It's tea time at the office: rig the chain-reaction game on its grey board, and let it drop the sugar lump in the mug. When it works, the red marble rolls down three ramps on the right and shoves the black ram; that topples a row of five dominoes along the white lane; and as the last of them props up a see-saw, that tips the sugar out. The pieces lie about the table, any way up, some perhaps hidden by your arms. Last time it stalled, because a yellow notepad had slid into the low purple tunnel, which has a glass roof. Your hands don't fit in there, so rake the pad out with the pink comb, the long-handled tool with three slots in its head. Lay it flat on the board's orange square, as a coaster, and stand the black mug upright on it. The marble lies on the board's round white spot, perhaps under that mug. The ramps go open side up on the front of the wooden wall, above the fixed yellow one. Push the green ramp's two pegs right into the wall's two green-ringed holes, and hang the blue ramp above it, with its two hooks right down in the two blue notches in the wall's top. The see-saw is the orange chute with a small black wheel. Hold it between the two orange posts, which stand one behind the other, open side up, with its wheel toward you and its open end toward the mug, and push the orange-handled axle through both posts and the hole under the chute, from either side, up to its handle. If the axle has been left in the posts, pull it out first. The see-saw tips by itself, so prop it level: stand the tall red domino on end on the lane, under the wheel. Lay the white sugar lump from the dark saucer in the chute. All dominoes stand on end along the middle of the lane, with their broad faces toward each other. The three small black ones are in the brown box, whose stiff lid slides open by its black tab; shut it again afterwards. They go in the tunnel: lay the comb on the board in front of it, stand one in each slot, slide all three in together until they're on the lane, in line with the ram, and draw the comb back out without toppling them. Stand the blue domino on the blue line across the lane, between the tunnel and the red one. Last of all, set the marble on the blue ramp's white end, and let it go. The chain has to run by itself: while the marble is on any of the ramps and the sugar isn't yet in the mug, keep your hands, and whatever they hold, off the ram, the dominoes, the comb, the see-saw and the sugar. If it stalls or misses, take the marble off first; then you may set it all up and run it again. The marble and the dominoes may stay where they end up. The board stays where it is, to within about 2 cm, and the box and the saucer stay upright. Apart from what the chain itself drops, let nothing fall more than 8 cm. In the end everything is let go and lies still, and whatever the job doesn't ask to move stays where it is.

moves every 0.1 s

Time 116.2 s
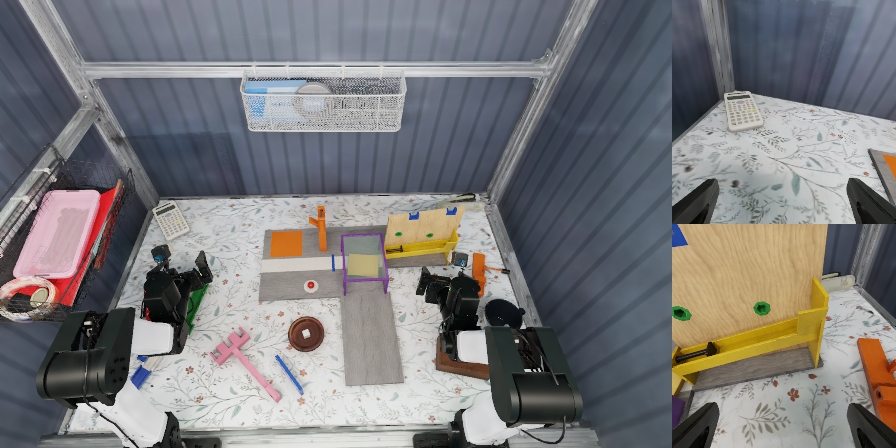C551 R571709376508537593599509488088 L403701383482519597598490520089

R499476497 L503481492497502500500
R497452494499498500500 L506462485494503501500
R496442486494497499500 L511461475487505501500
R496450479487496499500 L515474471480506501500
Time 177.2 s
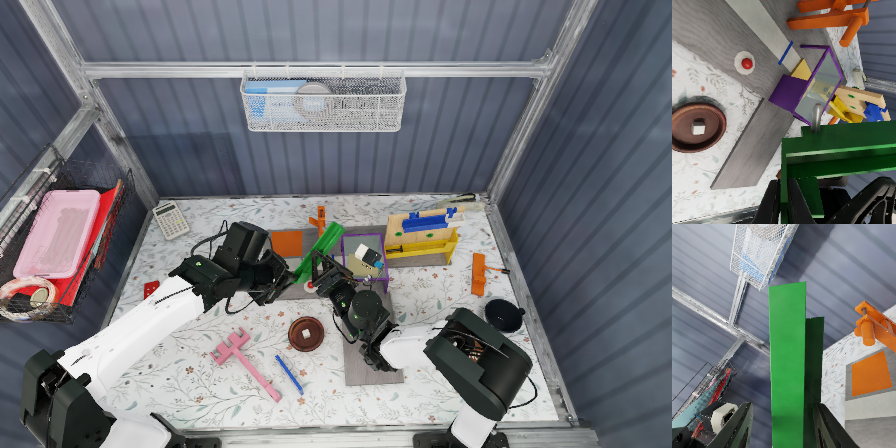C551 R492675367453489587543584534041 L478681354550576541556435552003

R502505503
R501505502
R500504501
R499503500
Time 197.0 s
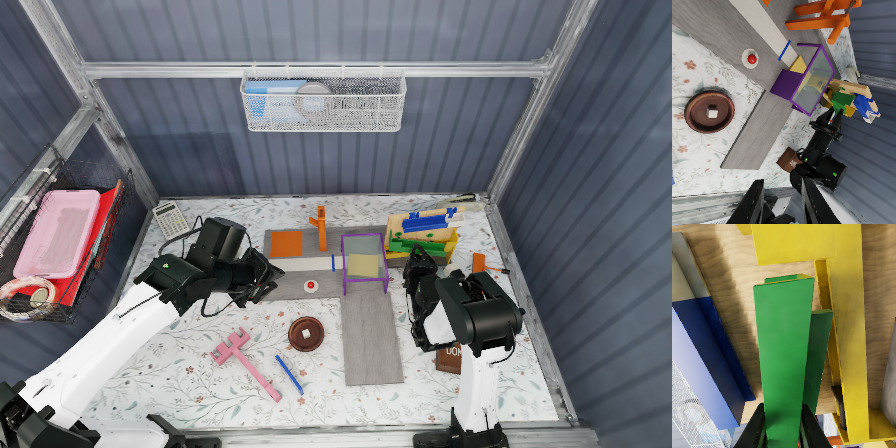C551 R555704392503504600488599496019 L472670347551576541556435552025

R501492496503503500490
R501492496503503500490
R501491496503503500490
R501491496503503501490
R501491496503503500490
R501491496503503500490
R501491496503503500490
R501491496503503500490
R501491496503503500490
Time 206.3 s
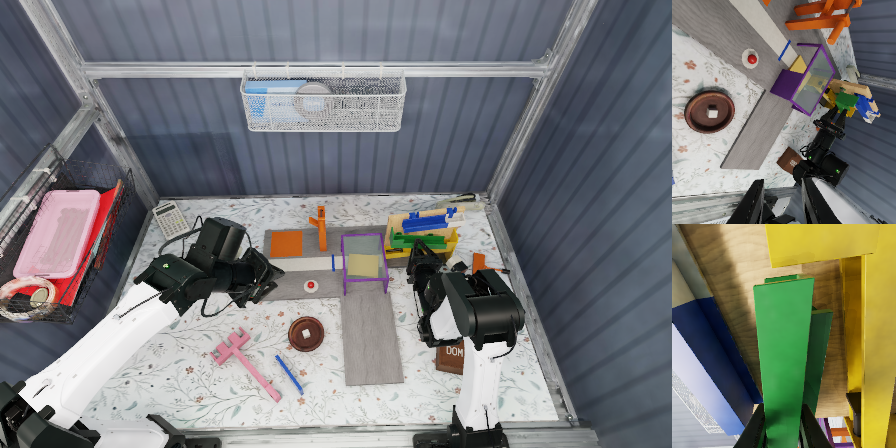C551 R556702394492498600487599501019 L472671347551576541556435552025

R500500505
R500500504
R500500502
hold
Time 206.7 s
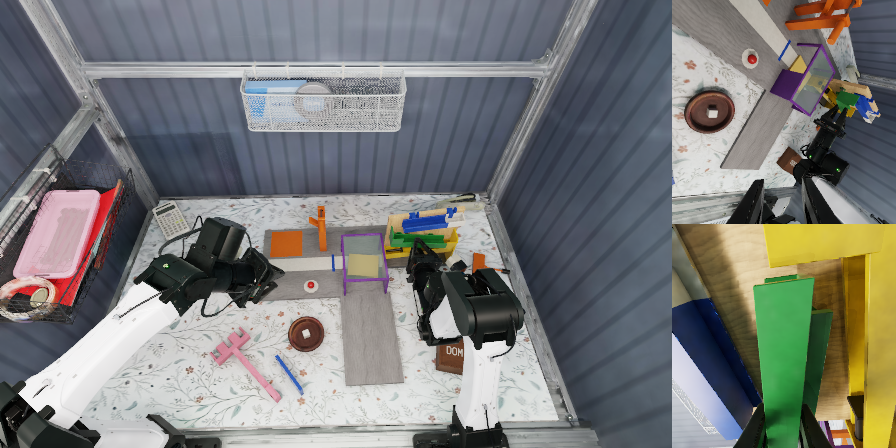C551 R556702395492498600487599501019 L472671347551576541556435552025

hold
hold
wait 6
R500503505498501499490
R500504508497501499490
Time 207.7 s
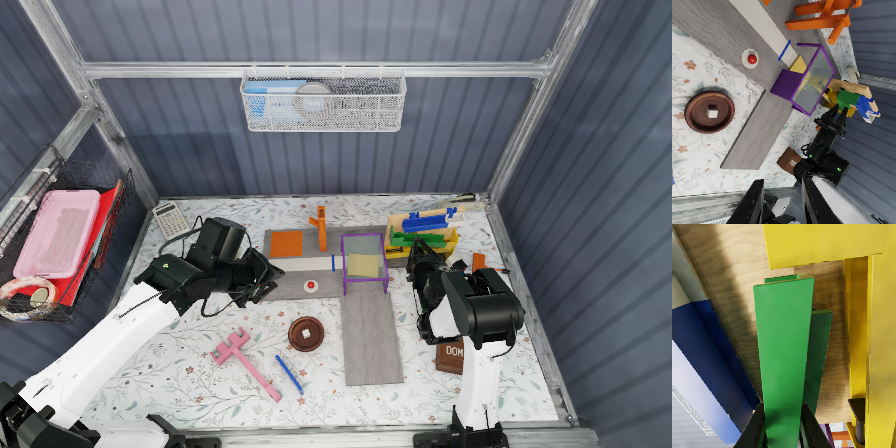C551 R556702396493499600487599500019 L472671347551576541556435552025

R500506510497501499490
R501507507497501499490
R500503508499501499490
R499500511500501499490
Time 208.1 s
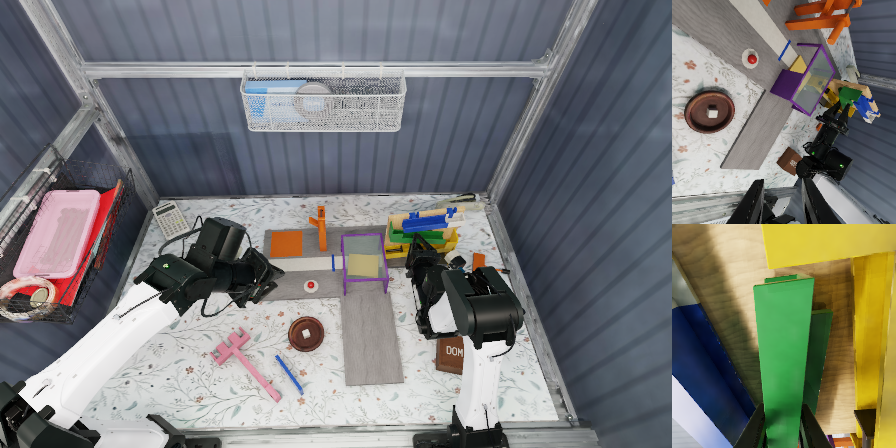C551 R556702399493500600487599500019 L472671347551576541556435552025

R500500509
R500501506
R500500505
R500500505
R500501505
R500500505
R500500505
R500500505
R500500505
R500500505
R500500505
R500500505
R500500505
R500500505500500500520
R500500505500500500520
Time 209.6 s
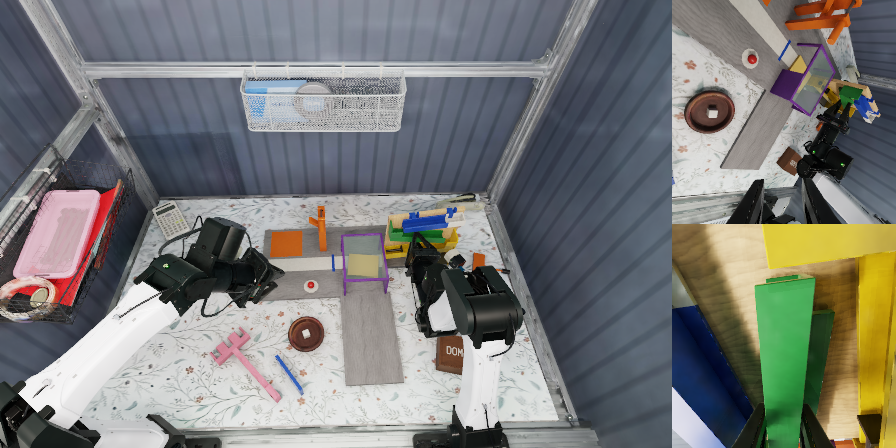C551 R556701400494498600487599501029 L472671347551576541556435552025

R500501505500500499518
R500509500
R500510499
R500510499
R497517486493498497500
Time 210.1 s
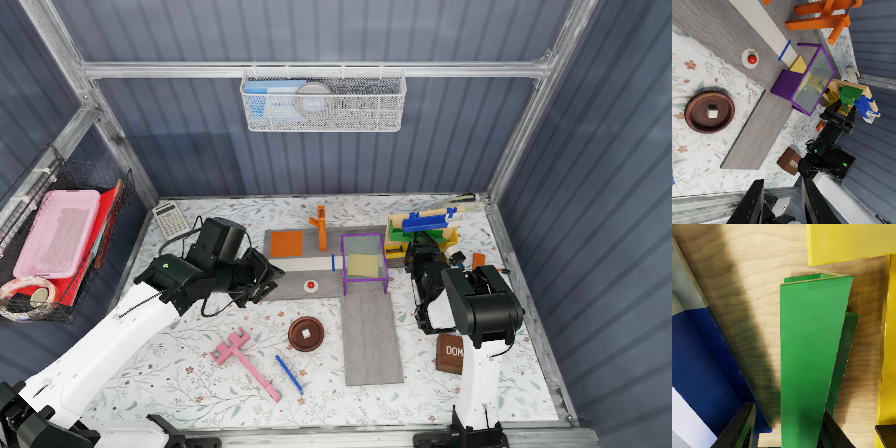C551 R556700401494497600487599502038 L472671347551576541556435552025

R494523472488497495500
R494523472488497495500
R486511467491493492500
R480502465493489489500
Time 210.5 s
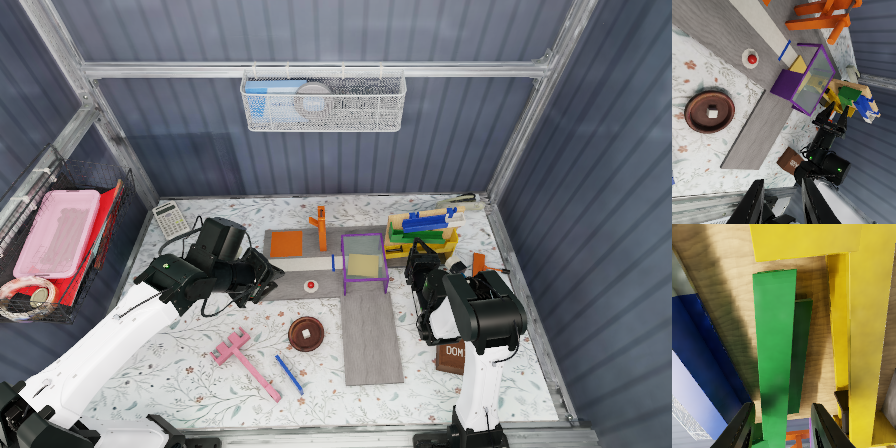C551 R555704393492505600491599494038 L472671347551576541556435552025

R482505469493490490500
R477503470494488486500
R473504469495486483500
R468509462493483479500
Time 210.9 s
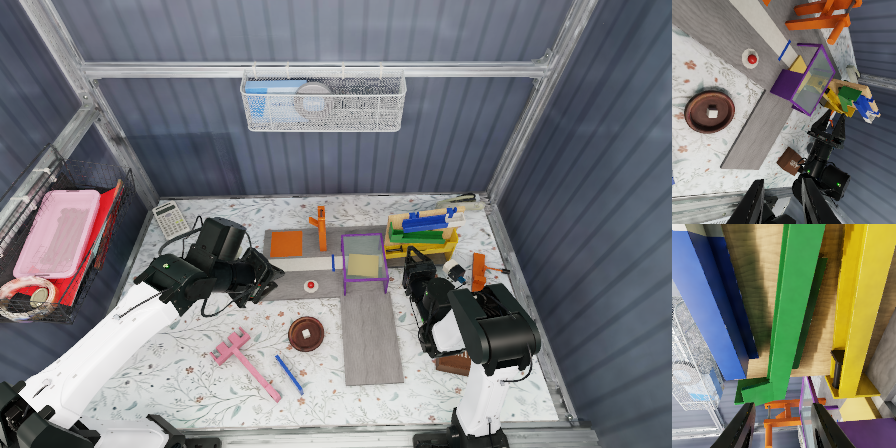C551 R549701384483508598504600492038 L472671347551576541556435552025

R467509460494481477500
R468511461494481476500
R469514461493482476500
R470516461493482476500
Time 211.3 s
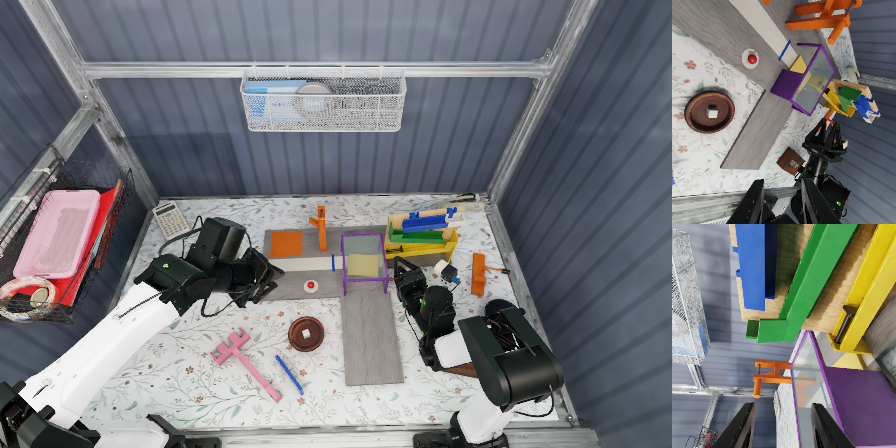C551 R539698375470513594525597495038 L472671347551576541556435552025

R471517461493482475500
R474521461492484474500
R476523460492485473500
R475520462493485474500
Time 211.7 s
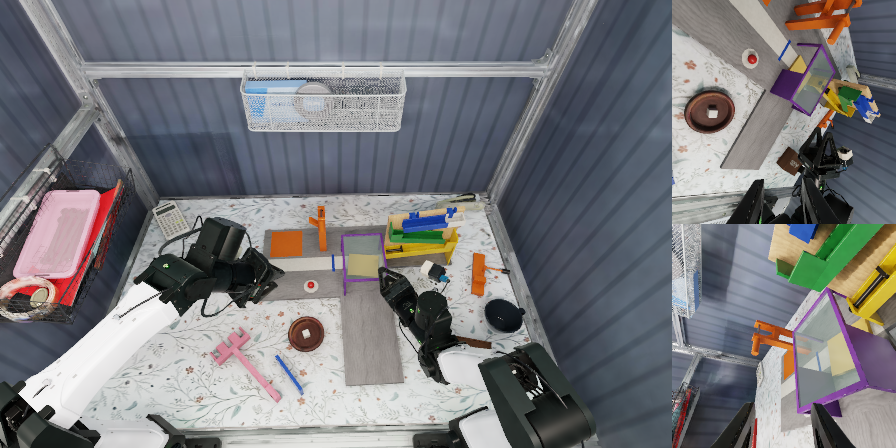C551 R530695365458519589544590502038 L472671347551576541556435552025

R476517464494486474500
R477519464493486473500
R478521463493486473500
R479522464493486473496
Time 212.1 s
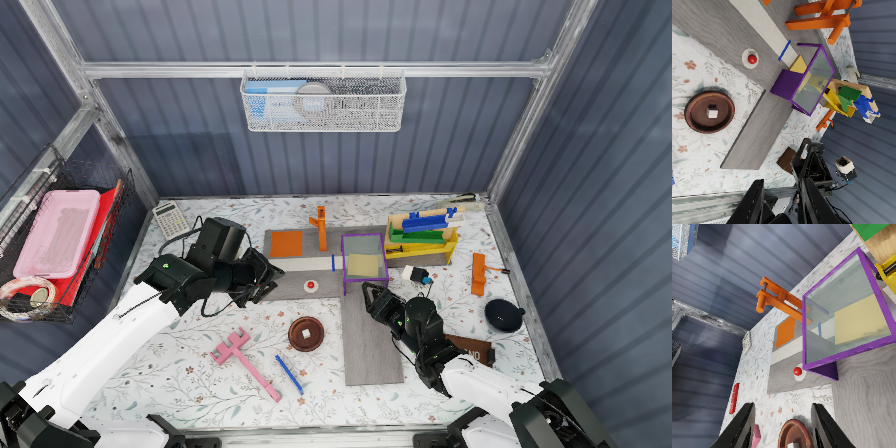C551 R520695355450528582561578510037 L472671347551576541556435552025

R480524463493487472500
R480525462494487472500
R481524462494487472500
R483529463494487472500
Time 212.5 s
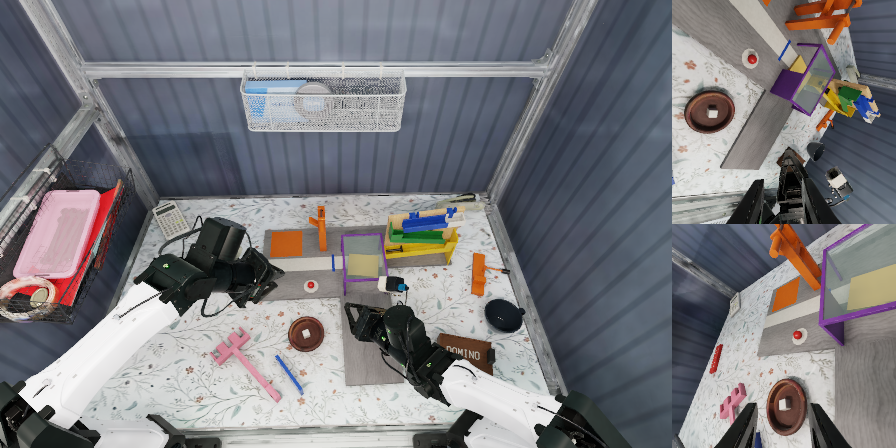C551 R510697344445542572575564520035 L472671347551576541556435552025

R485533465493487471500
R485533464494487471500
R485532463495486470500
R494525473497491477500
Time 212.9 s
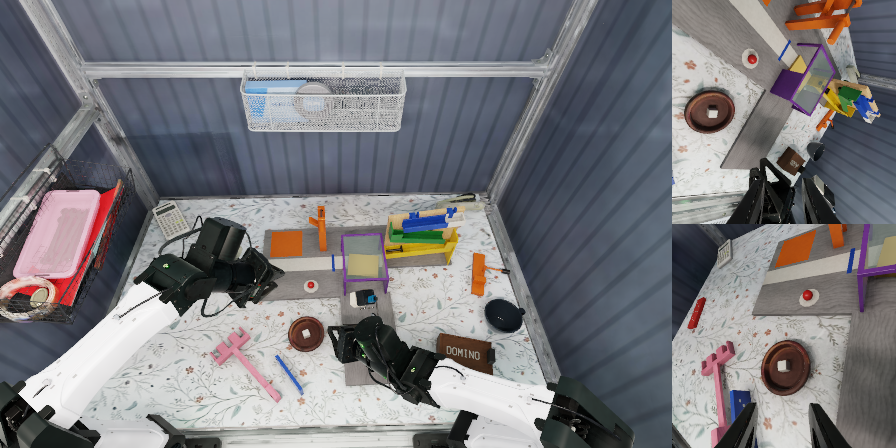C551 R501703333445557561583546532035 L472671347551576541556435552025

R495523474498491478500
R493523473498490477500
R486524467498487475500
R483524464498485474500
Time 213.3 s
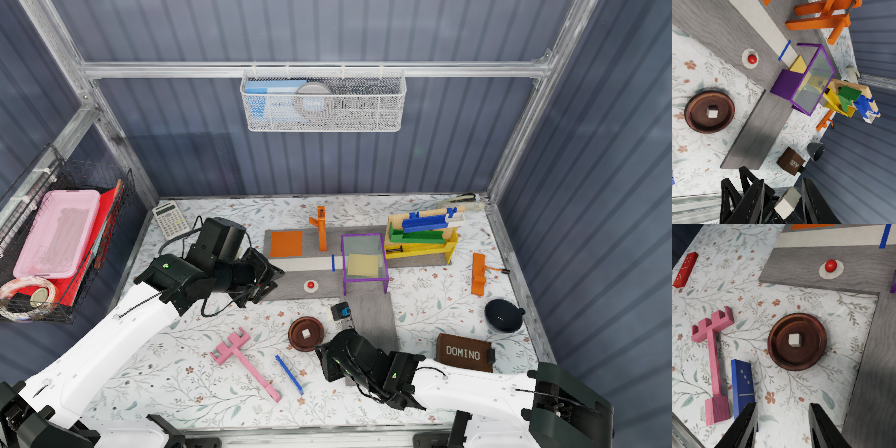C551 R493707324448566554585532543035 L472671347551576541556435552025

R487526465498486473500
R489527465499486472500
R491528465499486473500
R491528466499486473500
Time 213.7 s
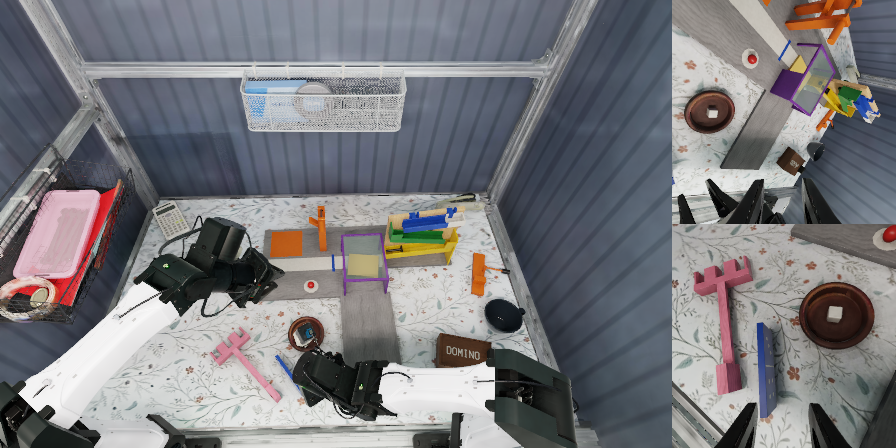C551 R483713313455577545581515557035 L472671347551576541556435552025

R493527469500487474500
R494525471500488475500
R504519481500492480500
R505516485499493484500
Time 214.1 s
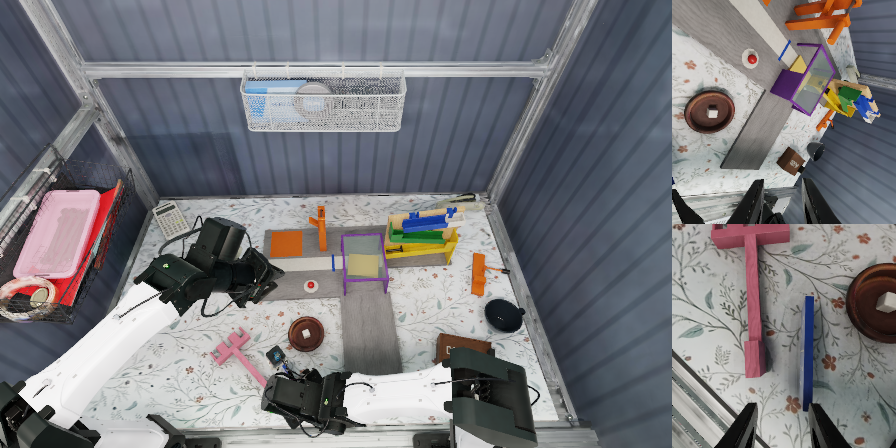C551 R476717305461583540575503566035 L472671347551576541556435552025

R504513488498494487500
R499513487498494489500
R500513486497494490500
R502511489497495492500
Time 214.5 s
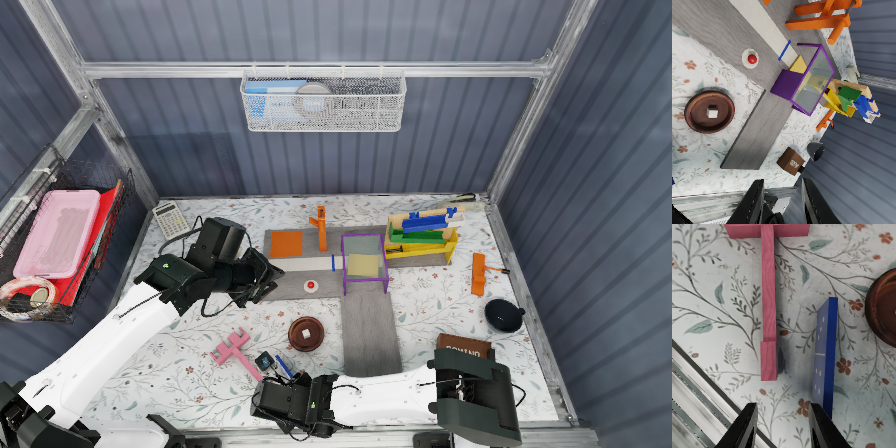C551 R472719303464585537571500570035 L472671347551576541556435552025

R503509494498497493500
R503508497498498494500
R502508497499498494500
R502508498499498495500
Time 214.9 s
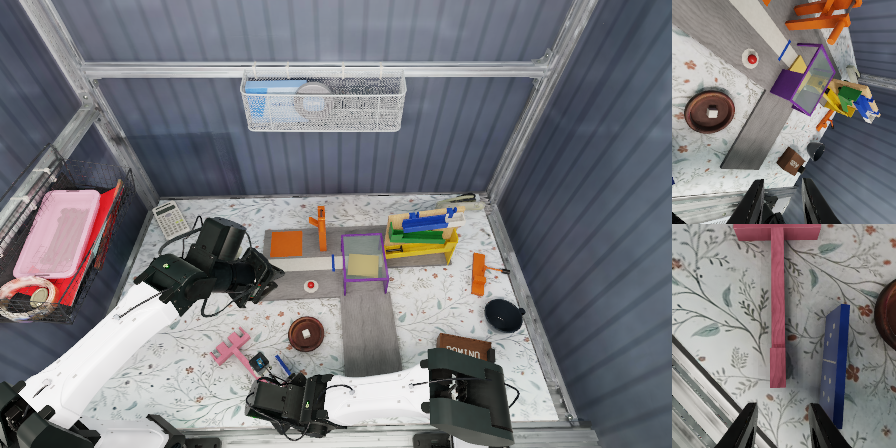C551 R470719303463585537570500571035 L472671347551576541556435552025

R502508499499498495500
R502507499499499495500
R503507498498499496500
R505507497498499496500
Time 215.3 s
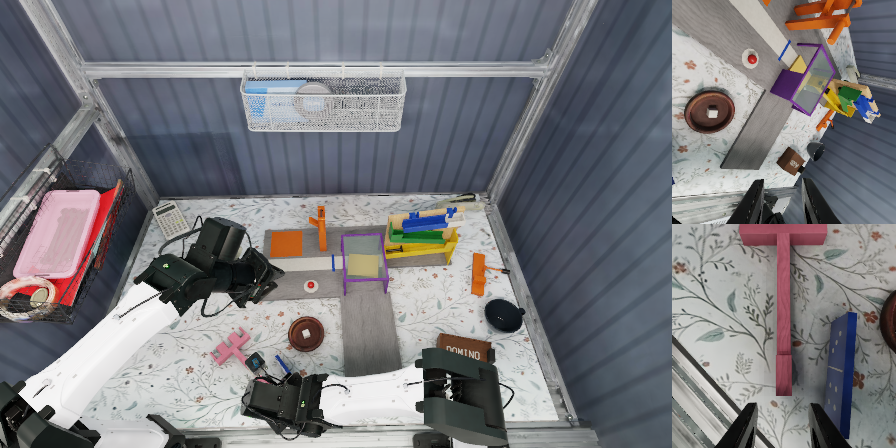C551 R468719303463585537570500572035 L472671347551576541556435552025

R508507497498499495500
R508508497499499495500
R509508497499499495500
R509507497499499495500
R509508498499500495500
R509508498499500495500
R509508498499500495500
R509508498499500495500
R509508498499500494500
R509508499499500495500
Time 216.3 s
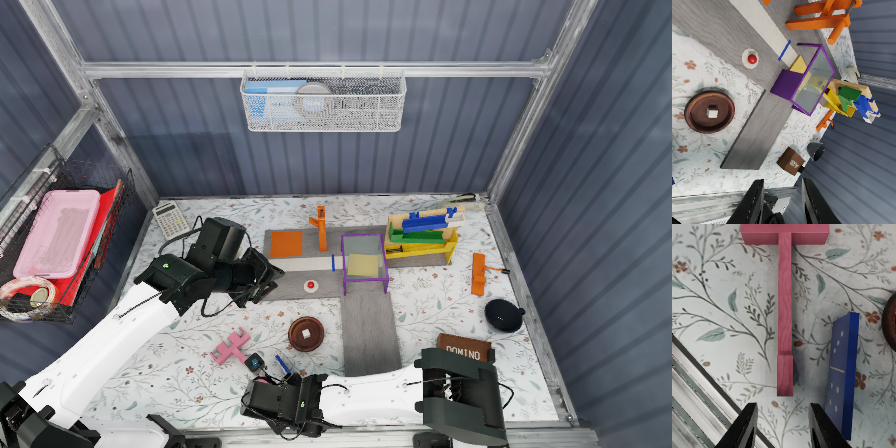C551 R468720303463586536569500572035 L472671347551576541556435552025

R508506499499500495500
R507504499499500496500
R507504498499500497500
R506503498499500497500
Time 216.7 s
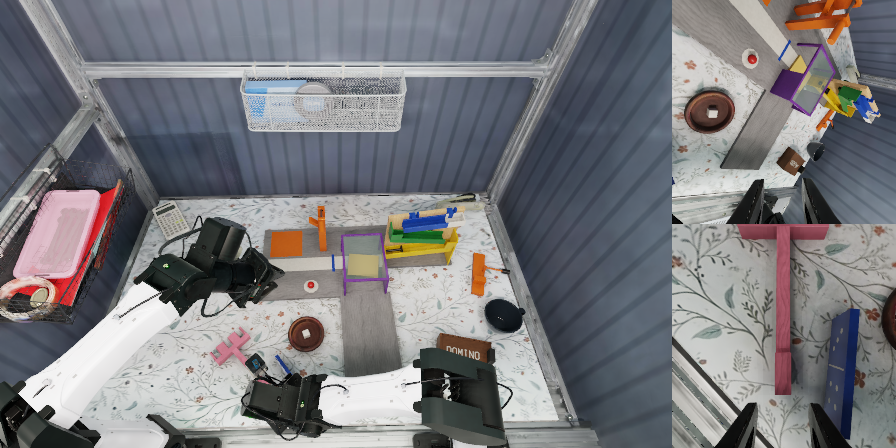C551 R469720303464586536569499572035 L472671347551576541556435552025

R506503499499500497500
R506503499499500497500
R506503499499500497500
R506503498499500497500
R506503498499500497500
R505503498
R505503499
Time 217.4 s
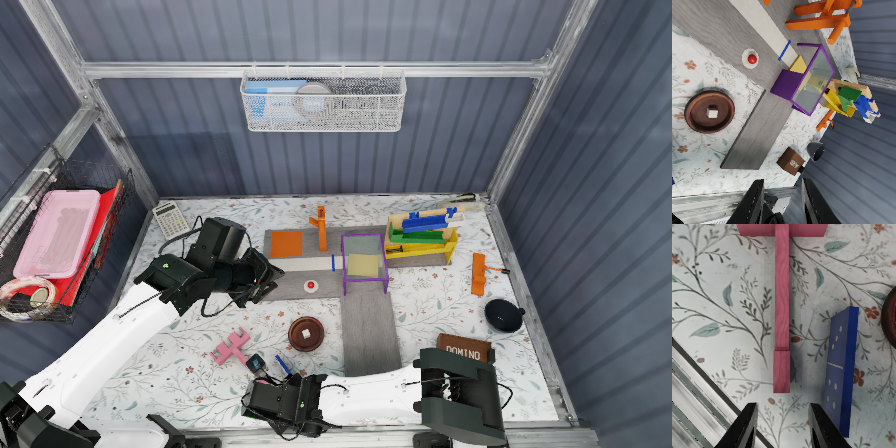C551 R469720303465586536569498572035 L472671347551576541556435552025

R504502499
R504502499
R504502498
R504502498
R504502499
R504502499
R504502499
R504502499
R504502499
R498508503498500498500
R494513506
R492514507498500499500
R491513508
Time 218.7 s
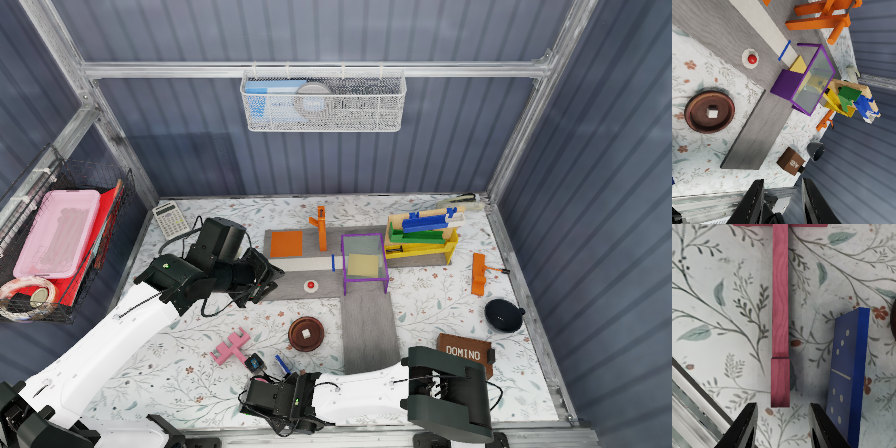C551 R468724304467588535570498572035 L472671347551576541556435552025

R491509506
R490507506
R491506505
R492505504
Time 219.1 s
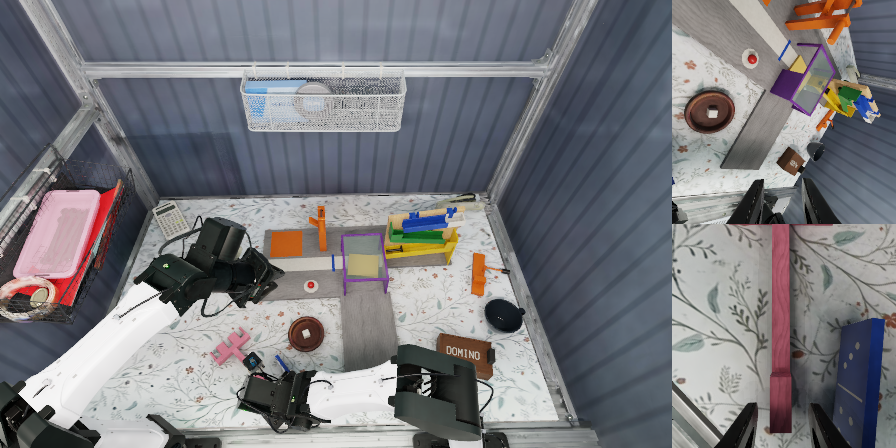C551 R466727306466588535570498572035 L472671347551576541556435552025

R493506503
R494507503
R495507503
R496505503
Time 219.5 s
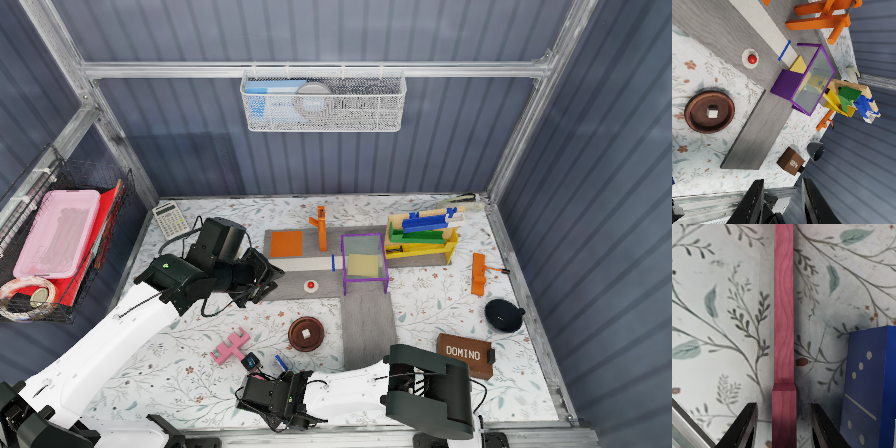C551 R465729306466588535569498572035 L472671347551576541556435552025

R497502502
R497500502
R498500502
R498500501
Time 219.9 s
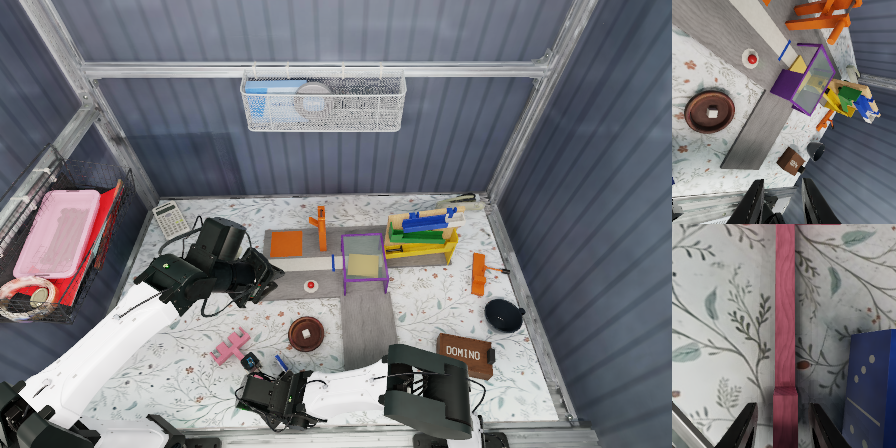C551 R464729306466587535569499572035 L472671347551576541556435552025

hold
hold
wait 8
R500500501500500501465
R500500501500500501465
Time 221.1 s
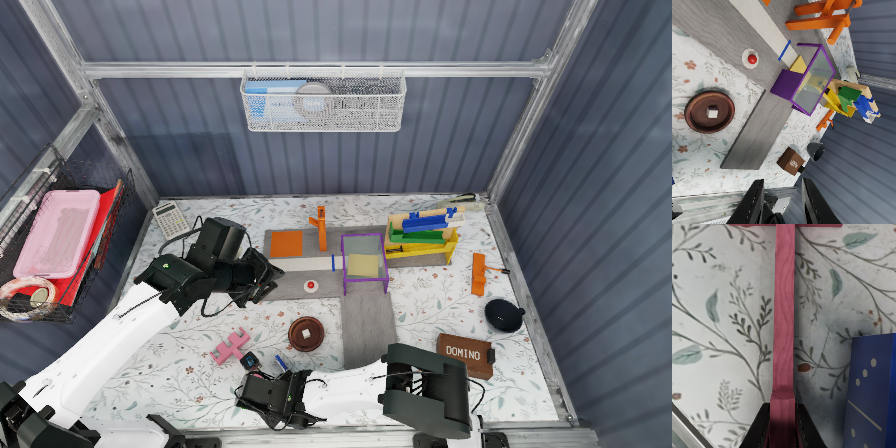C551 R464729307465587534569499572014 L472671347551576541556435552025

R501500500500500501486
R501500500500500500486
R501500500500500500486
R505480502501503501490
R509460505502506502490
R513441503502510502490
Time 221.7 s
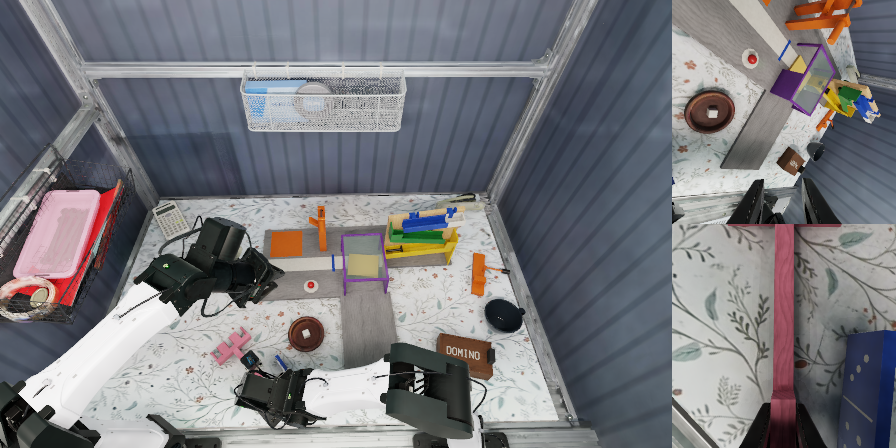C551 R465727307467588534570499571014 L472671347551576541556435552025

R514424502503514504490
R525432503504517503490
R540451503504519500490
R550472501503519496490
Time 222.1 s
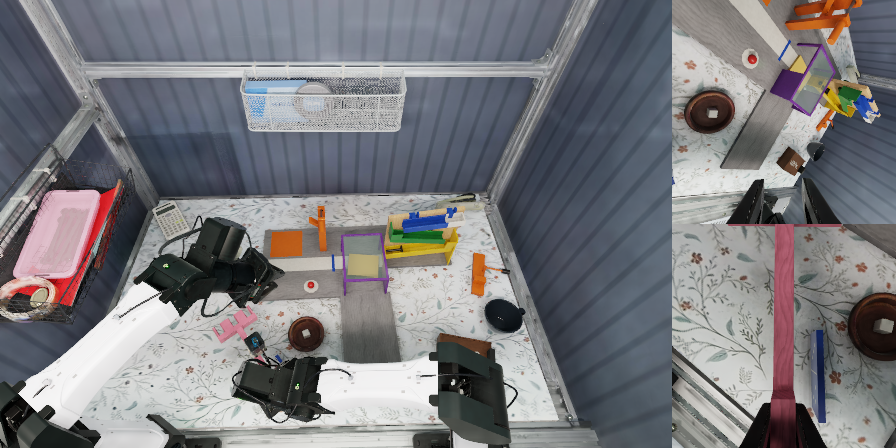C551 R469707308467586540579502561014 L472671347551576541556435552025

R554481504502519497490
R556483507503519499490
R556481510504519500490
R555481511505518502490
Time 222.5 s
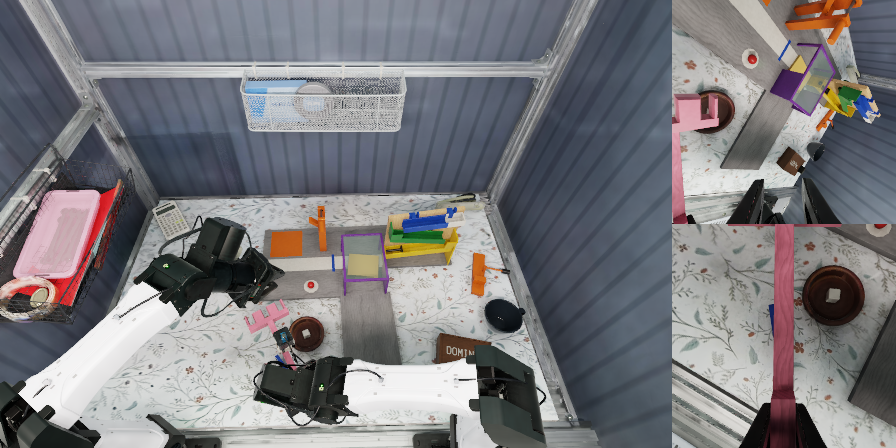C551 R483703308475586544587501549014 L472671347551576541556435552025

R555485512505518503490
R555490511505518502490
R554494510506518503490
R554497510507518503490
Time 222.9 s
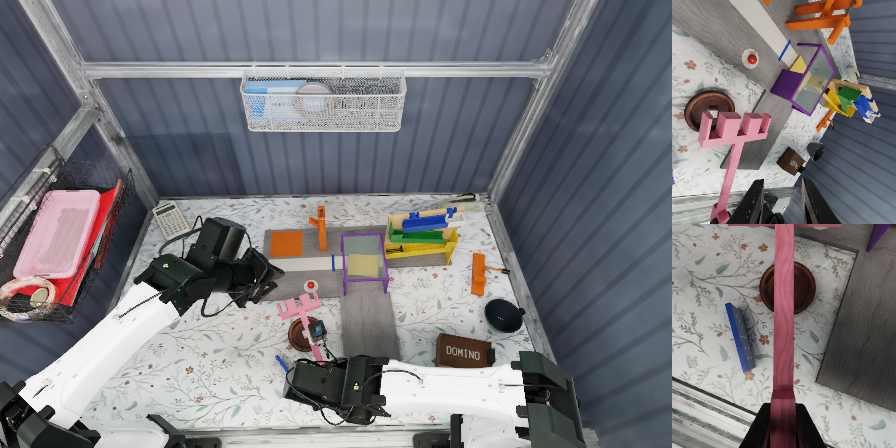C551 R497701309478585548593503536014 L472671347551576541556435552025

R552499510507517503490
R550504512508519506490
R548509514509521510490
R538509512508518509490
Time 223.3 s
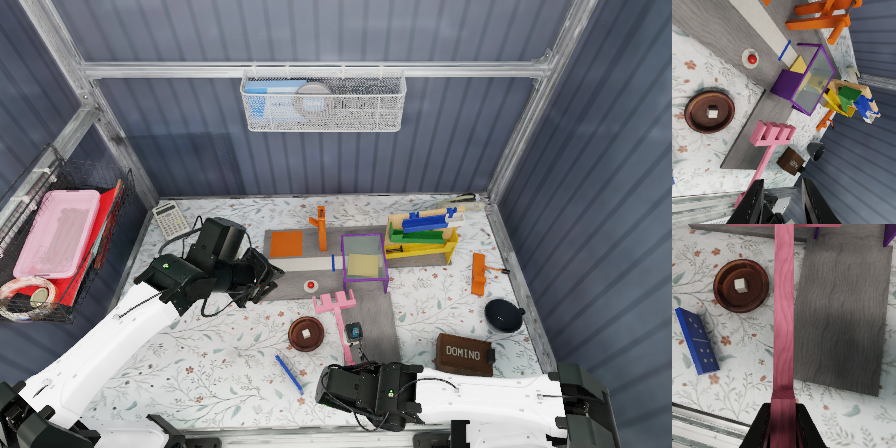C551 R512704311483582554598506521014 L472671347551576541556435552025

R527516510507514506490
R517520507506510503490
R516528505505508500490
R515525504505507499490
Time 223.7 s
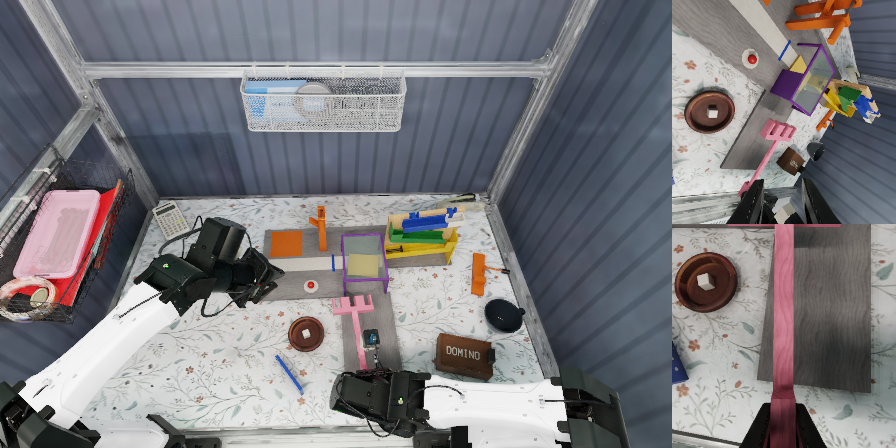C551 R518713311487582556599507513014 L472671347551576541556435552025

R510517505505506500490
R509511509505506500490
R509508511504505499490
R511509512504505497490
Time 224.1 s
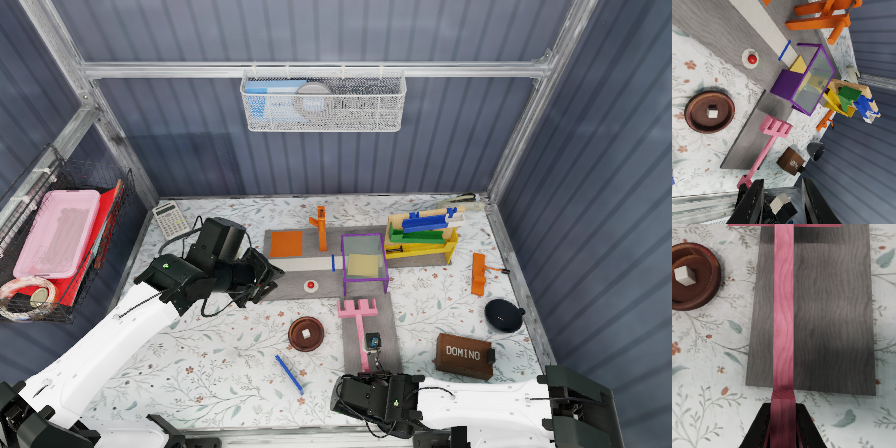C551 R519717312489582556599506509014 L472671347551576541556435552025

R512509511503504496490
R512508508503503496490
R511507507503502496490
R511507507502502496490
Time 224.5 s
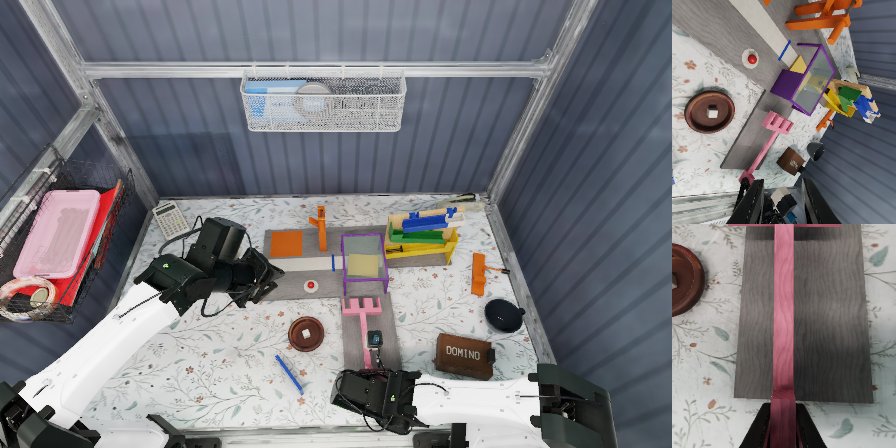C551 R521720314493583556600504506014 L472671347551576541556435552025

R511508507502502496490
R511506505502501496490
R509504503502500497490
R508502501502500498490
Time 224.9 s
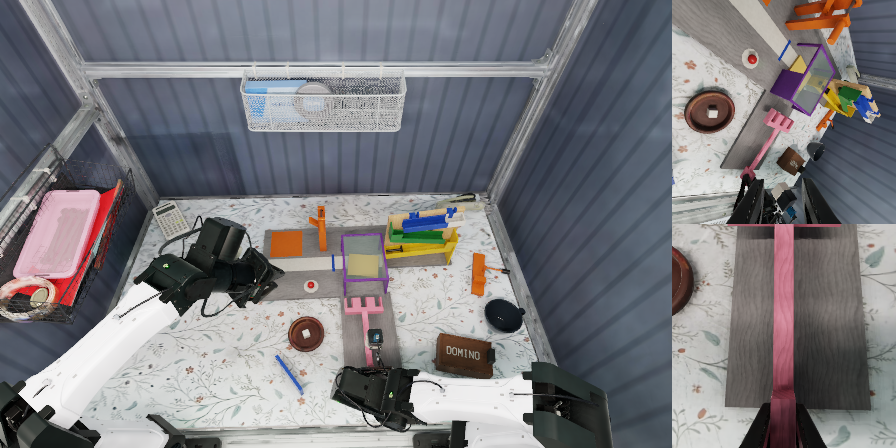C551 R522721315495583556600502505014 L472671347551576541556435552025

R507502501
R508502501
R508502501
R508502501502500498490
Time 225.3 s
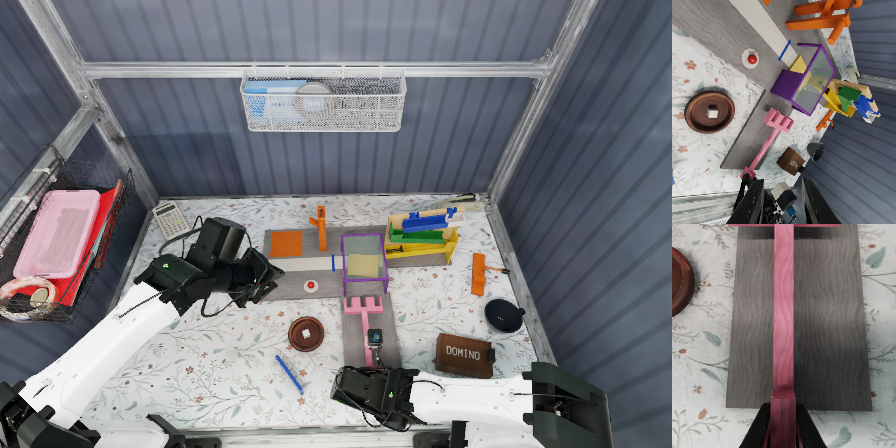C551 R522721315495583556600503505014 L472671347551576541556435552025

R508502501502500497490
R508502501502501498490
R508501501502501498490
R508501501
R508501501
R508501501
R508501501
R507500501
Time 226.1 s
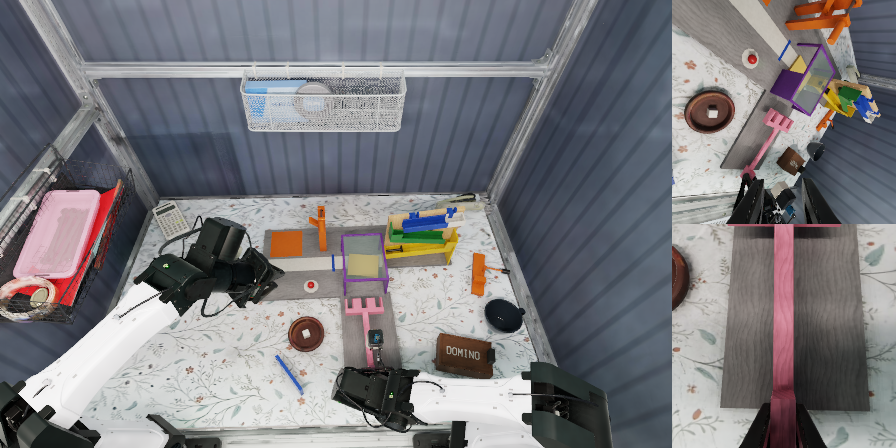C551 R522722315495583556600502506014 L472671347551576541556435552025

R505499501
R504497502
R503497502
R503497502
R503497502
R503497502
R503497502
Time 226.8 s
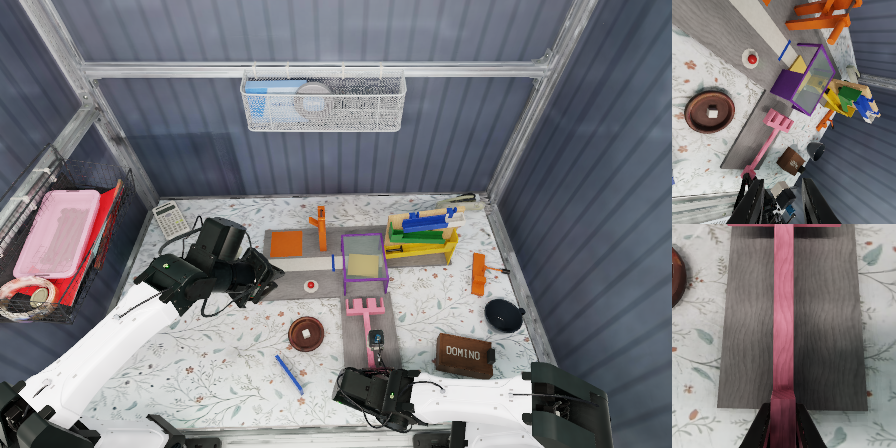C551 R523722315496583556600501505014 L472671347551576541556435552025

R503498502
R503499501
R502500500
hold
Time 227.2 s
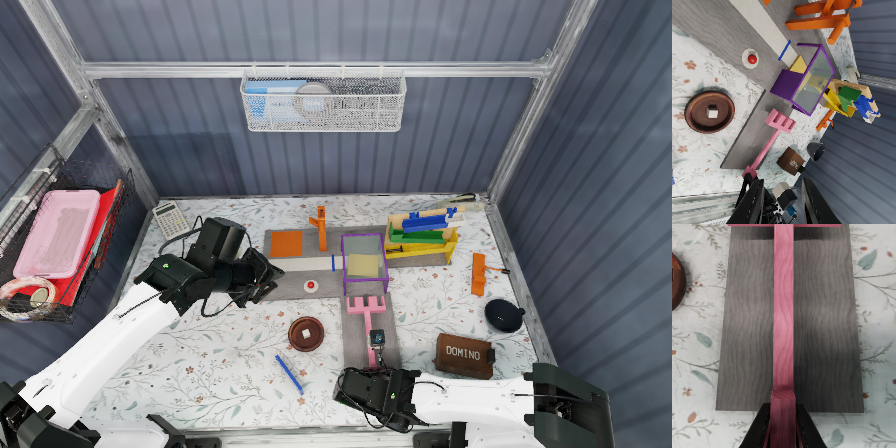C551 R523721316496582557600501505014 L472671347551576541556435552025

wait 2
R501501505
R500503510500499499490
R499504513
R496505513
R494505510500496499490
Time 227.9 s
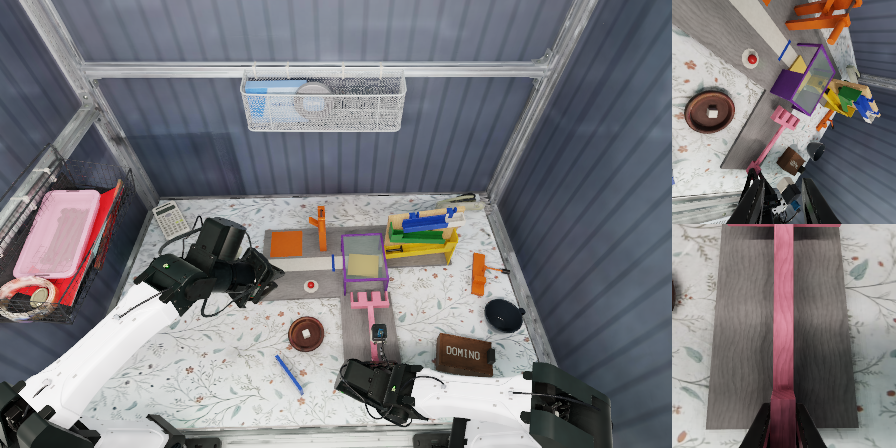C551 R525722319499581559600500503014 L472671347551576541556435552025

R493505506499496500490
R494505505499497500490
R496505506
R497506507
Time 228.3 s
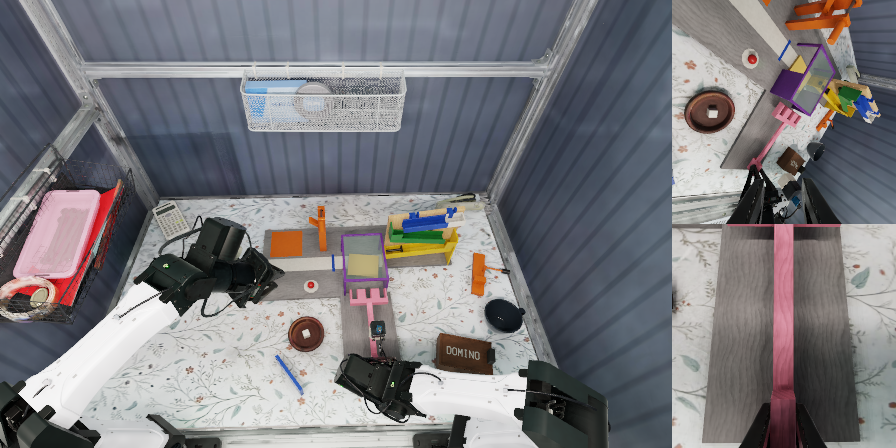C551 R525722322499581559600499503014 L472671347551576541556435552025

R497506506498499500490
R495506503
R494505500498498501490
R493503499498497502490
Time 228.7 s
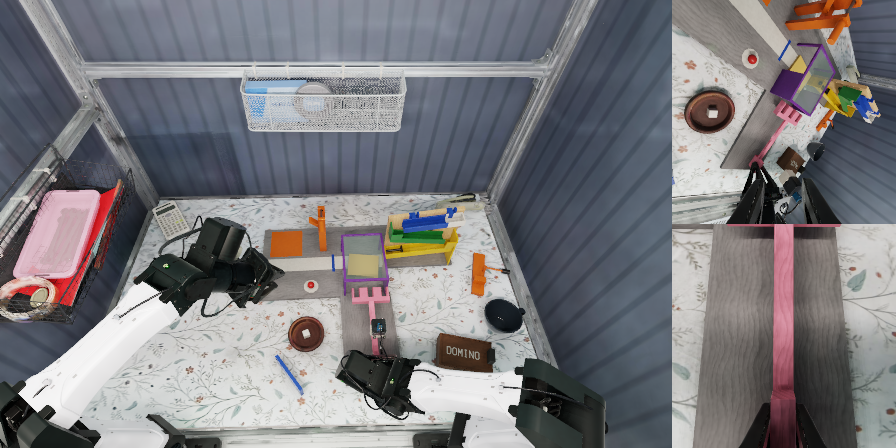C551 R526723323501581559600497503014 L472671347551576541556435552025

R493502499498498502490
R494503499498498502490
R494503499498498502490
R494503499498498502490
R494503499498498502490
R494503499498498502490
R494503499498498502490
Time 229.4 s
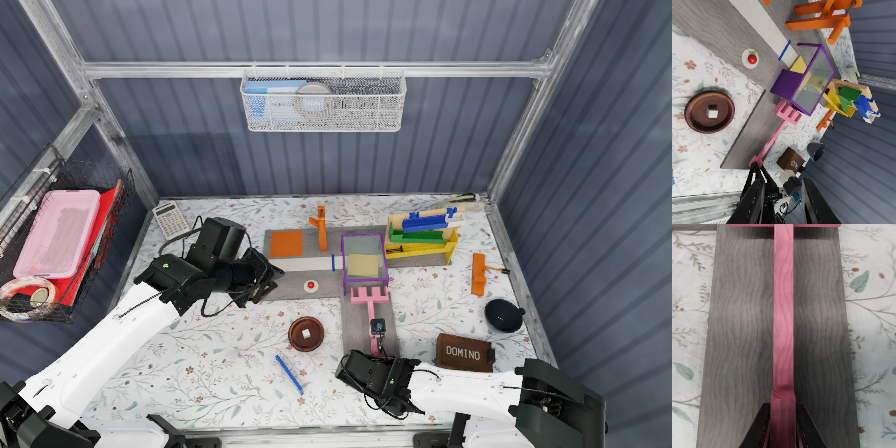C551 R525723323500581559600498503014 L472671347551576541556435552025

R495503499498498501490
R497502499
R498502499
hold
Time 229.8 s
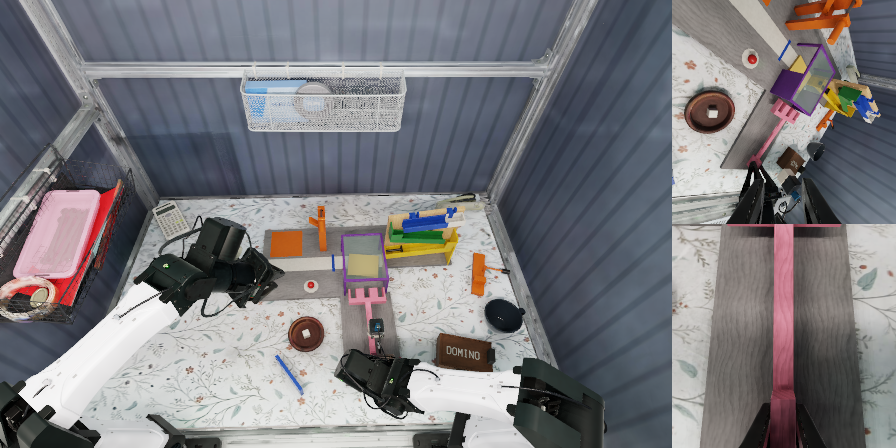C551 R524724323498581558600499505014 L472671347551576541556435552025

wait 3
R492495506500499503490
R485490512502498505490
R484489518502497506490
R482489520503496505490
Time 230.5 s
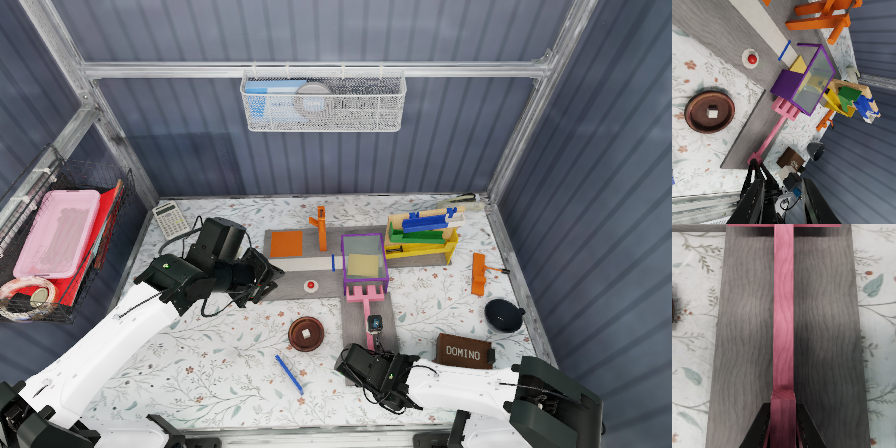C551 R523723326497581558600501505014 L472671347551576541556435552025

R485491526502496504490
R485492530502496503490
R485491536503496504490
R485490539503496504490
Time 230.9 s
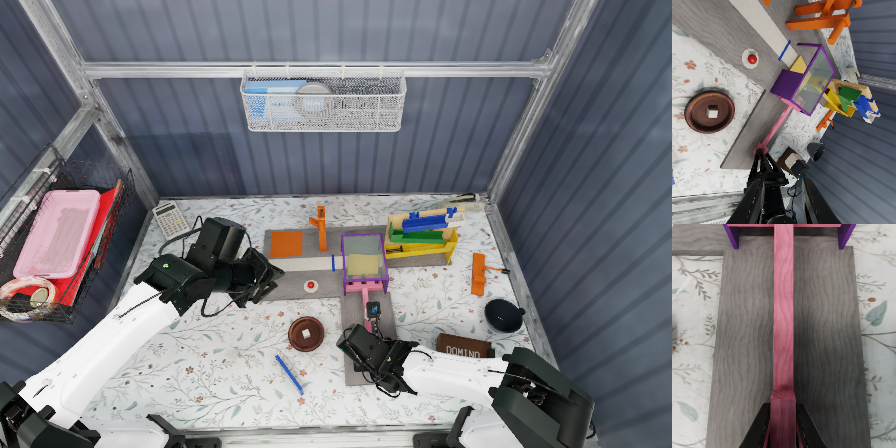C551 R523724333497581558600500505014 L472671347551576541556435552025

R486490543503496503490
R486490546503496503490
R486491548503496503490
R487491549503496503490
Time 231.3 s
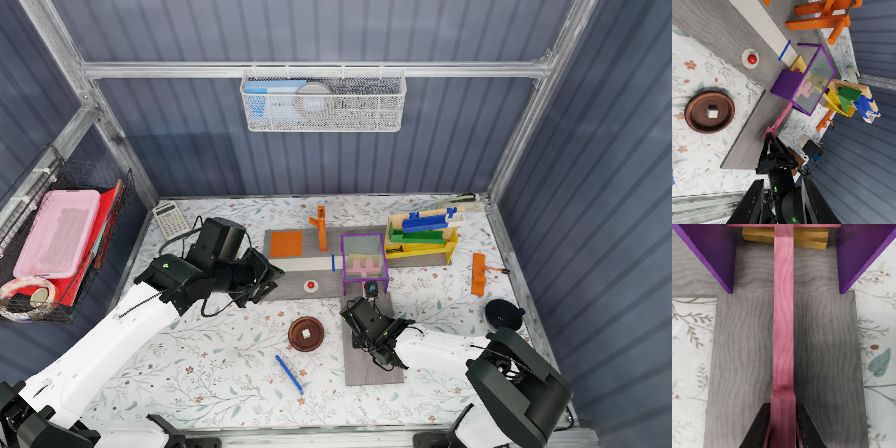C551 R523724348498581558600500504014 L472671347551576541556435552025

R487491537503496503490
R488491537503497503490
R489491538503498503490
R489492535503498503490
